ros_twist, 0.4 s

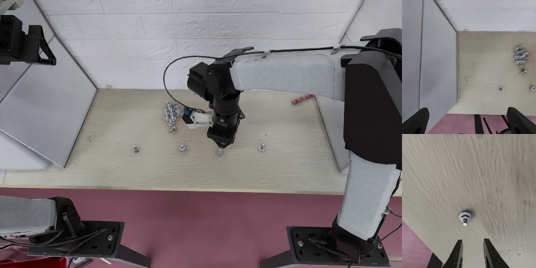R 251 -50 62, 0 -3 -100, 95 -30 1, 26. L 274 360 312, 50 3 -87, 2 -100 -2, 92. Camera -83 -5 556, 59 3 -81, 3 -100 -2

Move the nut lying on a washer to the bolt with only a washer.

right_twist: {linear: {x: -0.001, y: 0.000, z: -0.012}, angular: {x: 0.00, y: 0.00, z: 0.00}}
right_gripper: {position: 0.026}
left_twist: {linear: {x: 0.000, y: 0.000, z: 0.000}, angular: {x: 0.00, y: 0.00, z: 0.00}}
left_gripper: {position: 0.092}
